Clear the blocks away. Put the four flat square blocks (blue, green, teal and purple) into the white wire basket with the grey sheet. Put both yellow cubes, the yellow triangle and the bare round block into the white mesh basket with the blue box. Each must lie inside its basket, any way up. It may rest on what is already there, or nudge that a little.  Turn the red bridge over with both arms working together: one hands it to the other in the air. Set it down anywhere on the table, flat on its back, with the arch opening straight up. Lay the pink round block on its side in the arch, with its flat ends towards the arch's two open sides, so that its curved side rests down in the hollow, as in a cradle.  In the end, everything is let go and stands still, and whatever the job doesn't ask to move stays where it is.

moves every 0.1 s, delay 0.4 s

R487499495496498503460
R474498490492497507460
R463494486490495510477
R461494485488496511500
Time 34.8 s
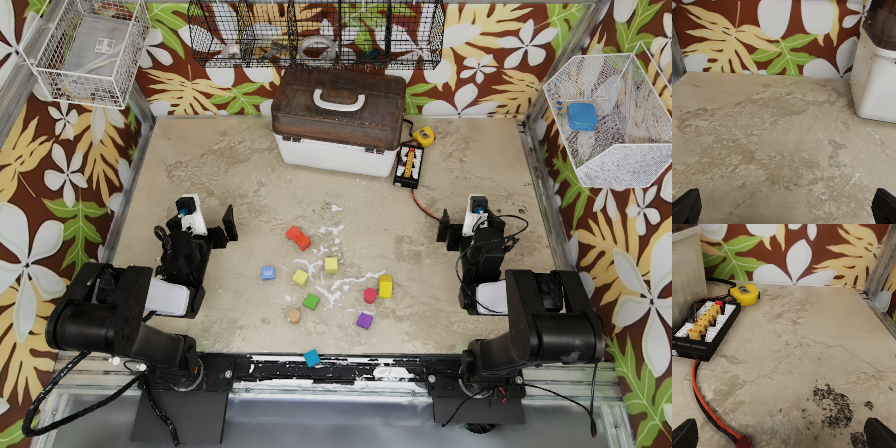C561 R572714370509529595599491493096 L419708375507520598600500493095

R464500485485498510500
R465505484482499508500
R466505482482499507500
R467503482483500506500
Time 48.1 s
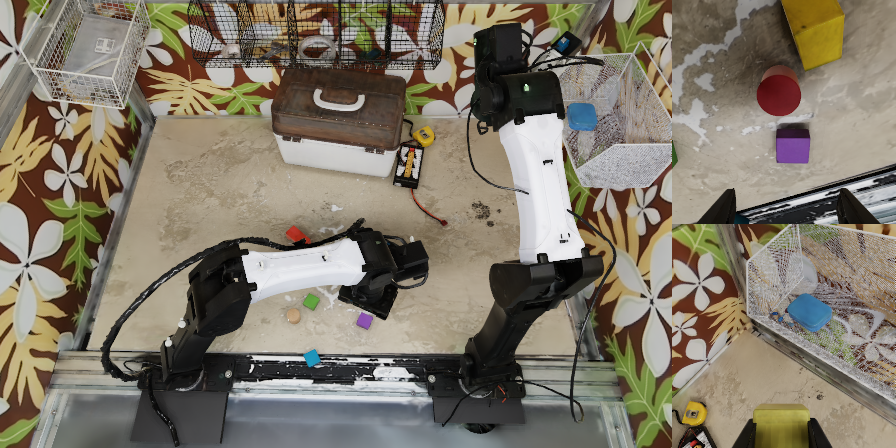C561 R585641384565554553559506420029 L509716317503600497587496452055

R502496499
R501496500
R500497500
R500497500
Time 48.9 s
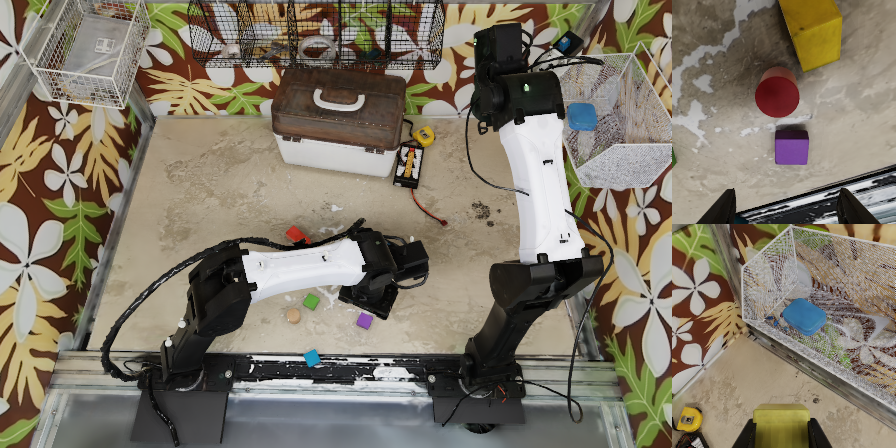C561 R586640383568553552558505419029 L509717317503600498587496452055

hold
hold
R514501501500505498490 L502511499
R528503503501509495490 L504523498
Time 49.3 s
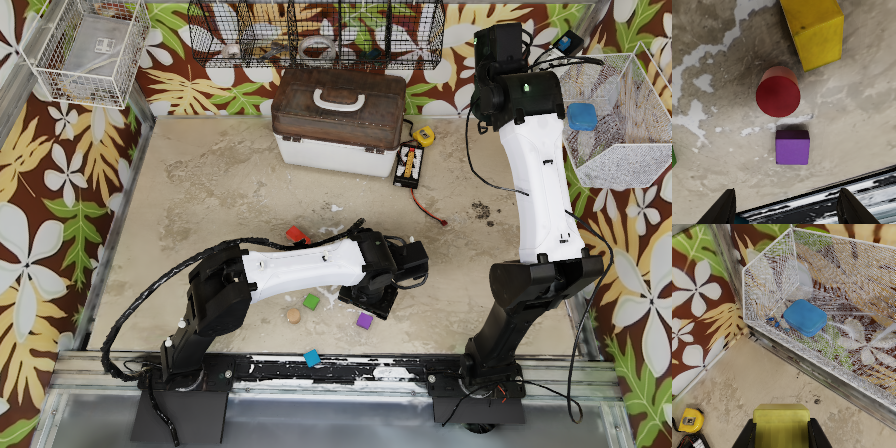C561 R586640384568552552558506419029 L509717317503600498587496452055

R540505505501514493490 L505530498
R544509508500515491490 L507533499
R543510510500515490490 L508533499
R543513513499515490490 L506533499
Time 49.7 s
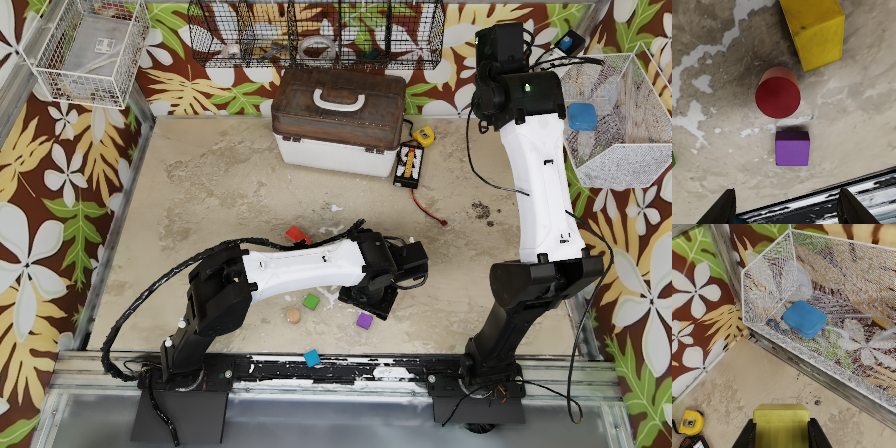C561 R589639384570551550555506417029 L508719317503600497587496452055

R542515514498515490490 L505528498
R543514514498515491490 L505524498
R543514512498516491490 L505517499
R543512511499516491490 L504513498
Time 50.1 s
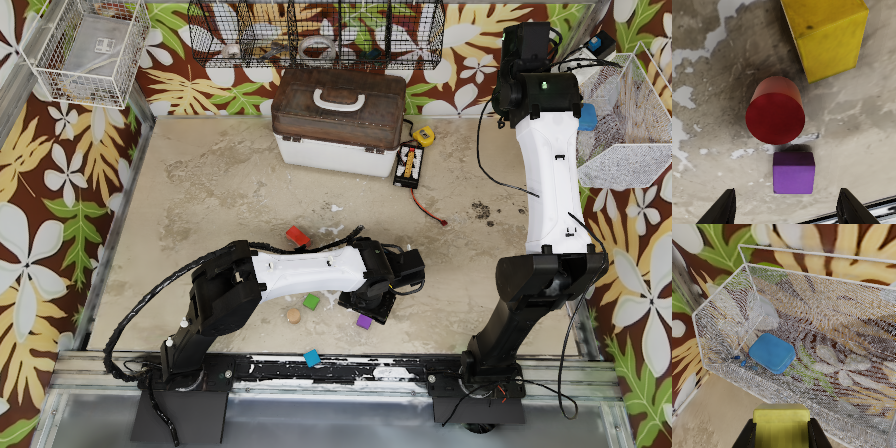C561 R604640384581544539541504409029 L509727317504600498587496452055

R542511511499515492490 L502511498
R541511509499514493490 L501510497
R537517508499512496490 L500510497
R532524507498510499490 L499510497
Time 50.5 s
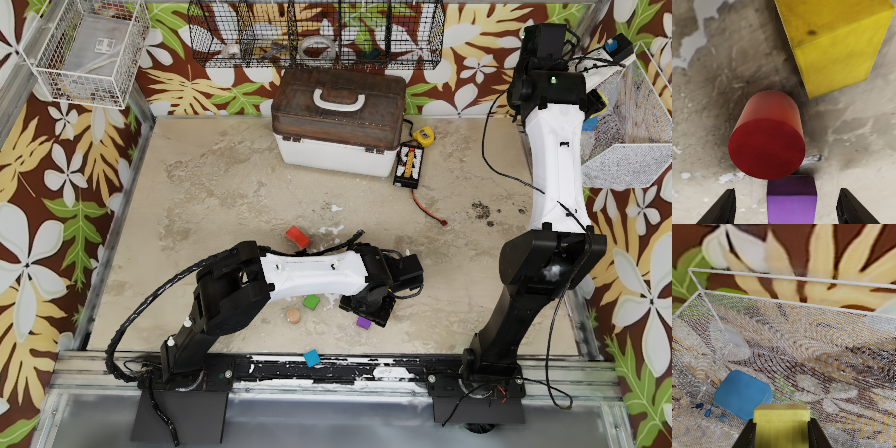C561 R619645387590537523525499403029 L510730317505600498587495452055

R521522506498506501490 L499509497
R513524506498504504490 L499505499
R508524504499502506490
R506526504499501507490
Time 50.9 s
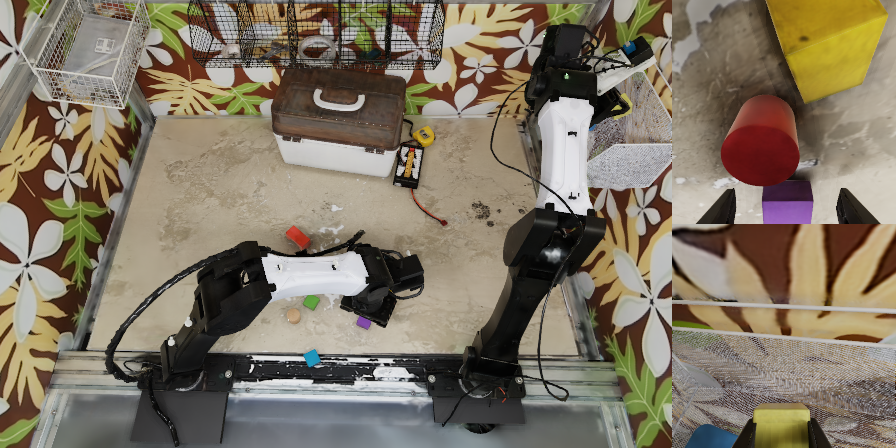C561 R632649388594533510512497401029 L510732317505600498587495452055

R505528503498500508490
R504530504497499508490
R502530505496499508490
R501530505496499508490
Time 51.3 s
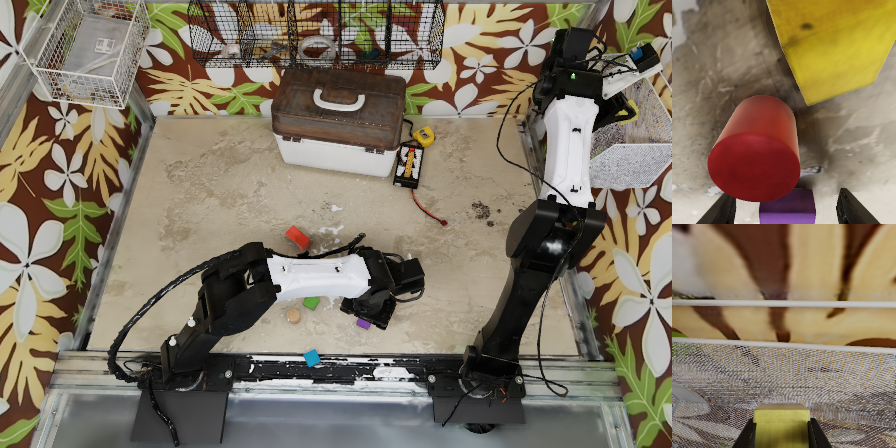C561 R636652388594534507508498400029 L510733316504600497587496452055

R500531505495499508490
R500529505496499508490
R500527504496499508490
R500523503497499507490
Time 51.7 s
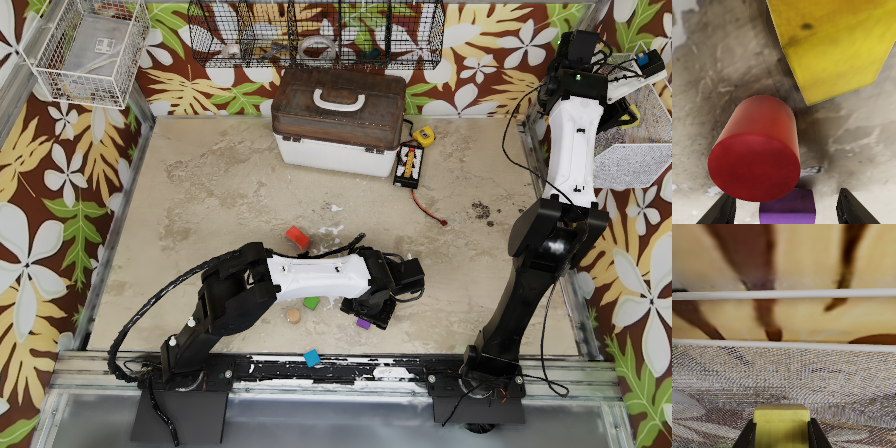C561 R638656388592538506507499400029 L510733316504600497587496452055

R499519503497499506490
R498516503498499505490
R498515503497499504490
R498515503497499504490
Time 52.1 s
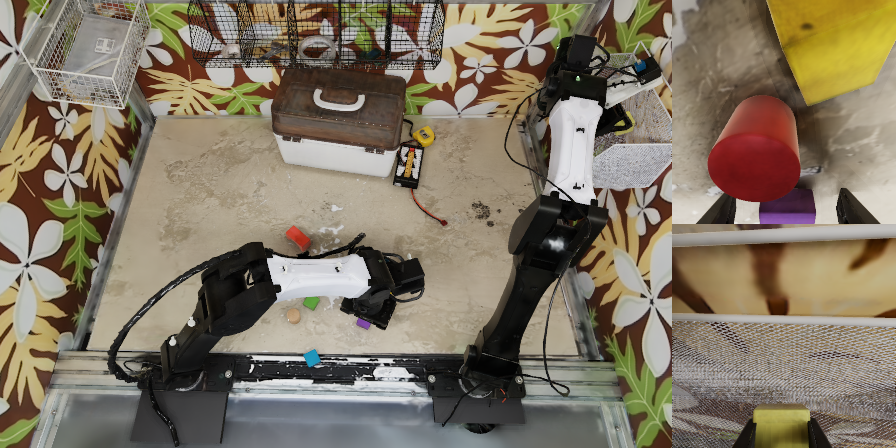C561 R638660389591542505507498400029 L510733316504600497587496452055

R498515503497499504490
R498513503497499503490
R499509502498499502490
R499503501
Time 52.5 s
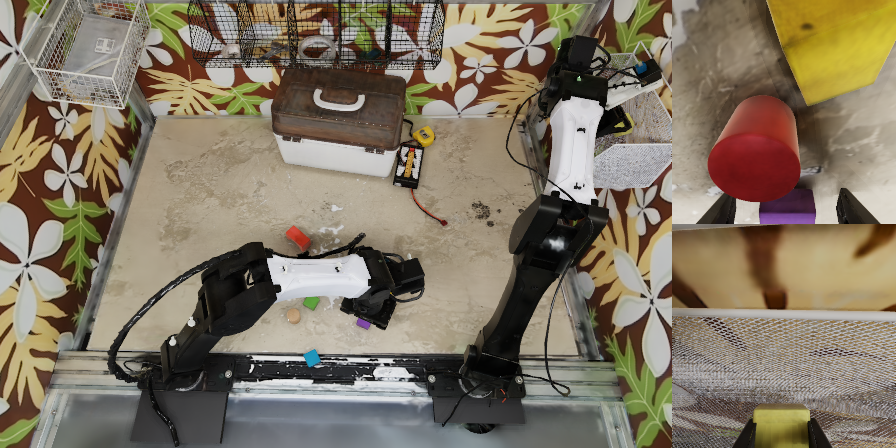C561 R638661389590543506507498400029 L510733316503600498587496452055

hold
hold
hold
R500499499500500500525 L500500500500500500460
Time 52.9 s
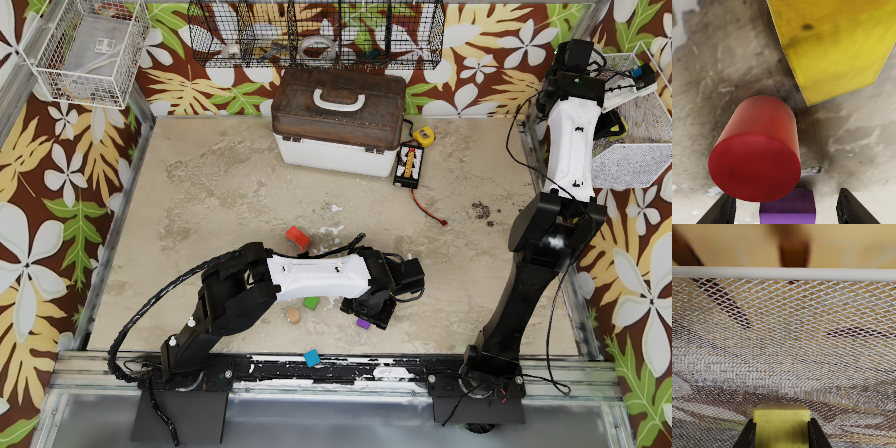C561 R638664389589546505508496400029 L510733316503600498587496452055

R500499499500500500525 L500500500500500500460
R500499499500500500522 L500500500500500500464
L500500500500500500473
L500500500500500500473
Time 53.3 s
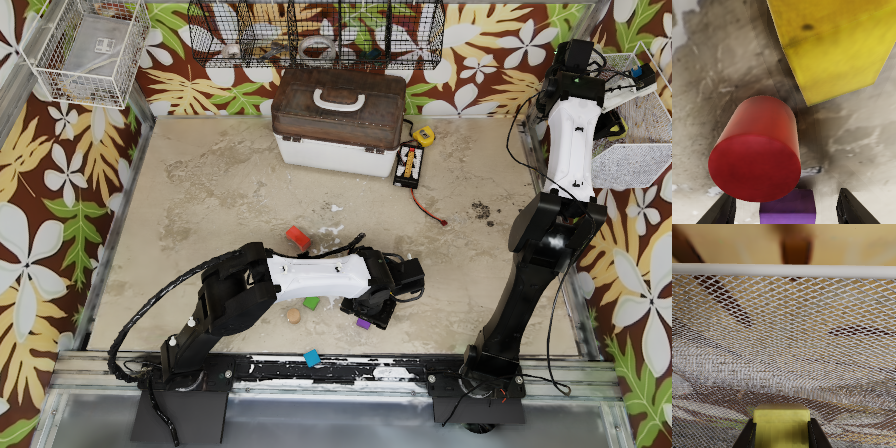C561 R638664389589546505508496400031 L510733316503600498587496452036

L500500500500500500473
hold
hold
R496485499501500495500
